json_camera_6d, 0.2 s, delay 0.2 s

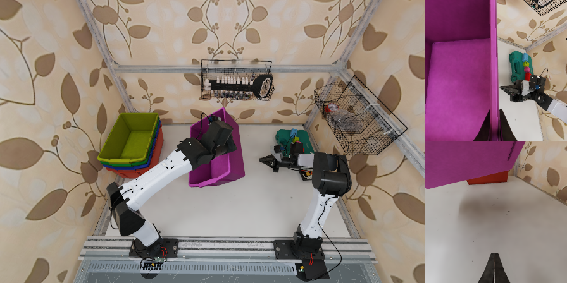R 258 98 952, -96 -6 29, 23 -73 64, 0. L 68 2 732, 44 -16 88, 83 -29 -47, 8. Camera 888, -1 -65 -76
{"right": {"position": [0.258, 0.098, 0.952], "rotation": [-0.173, -0.676, -0.716, 0.235, -0.734, 0.637], "gripper": 0.000}, "left": {"position": [0.068, 0.002, 0.732], "rotation": [-0.336, -0.942, -0.007, 0.834, -0.294, -0.466], "gripper": 0.008}}

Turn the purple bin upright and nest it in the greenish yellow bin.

{"right": {"position": [0.258, 0.100, 0.952], "rotation": [-0.174, -0.682, -0.710, 0.238, -0.729, 0.642], "gripper": 0.000}, "left": {"position": [-0.069, -0.043, 0.697], "rotation": [0.159, -0.965, -0.207, 0.984, 0.173, -0.050], "gripper": 0.000}}
